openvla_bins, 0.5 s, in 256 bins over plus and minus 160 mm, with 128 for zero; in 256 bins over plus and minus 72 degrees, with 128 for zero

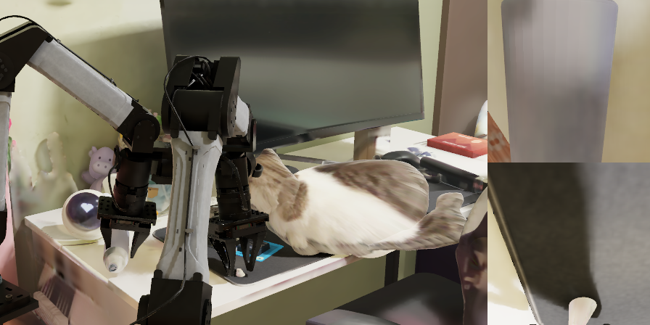R -7 182 1254, 8 99 13, 84 -14 52, 37. L -223 158 1301, -21 89 40, 97 14 21, 40. Camera 578, 0 -95 -30

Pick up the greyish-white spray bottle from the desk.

131 122 121 139 126 134 100 128 128 128 128 128 128 97
